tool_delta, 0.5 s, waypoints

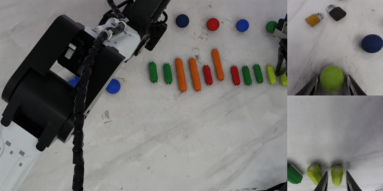R 581 711 403, 2 96 -27, 99 1 12, 30. L 212 715 490, 38 69 62, 85 0 -52, 50. Camera 728, 25 89 37, 96 -27 0

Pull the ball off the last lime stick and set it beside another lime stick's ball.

R494500479500500500501 L527502484500506500501
